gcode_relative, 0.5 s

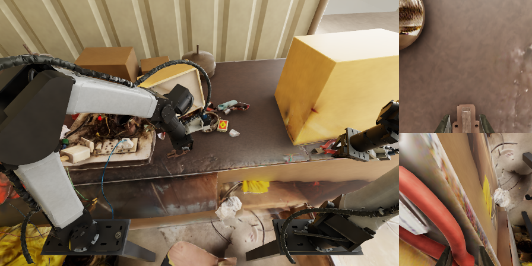R 262 -481 19, 25 12 -96, -93 29 -21, 28. L 289 48 28, 13 -32 -94, -93 -38 0, 30. Camera -79 4 557, 62 0 -78, 0 -100 0

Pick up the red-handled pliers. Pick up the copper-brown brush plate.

T1 G91 G1 X-0.2 Y-0.6 Z-1.4 A0.1 B-0.1 C0.0 S26.7
T2 G91 G1 X0.3 Y-0.2 Z-0.7 A-0.1 B-0.1 C0.0 S29.7
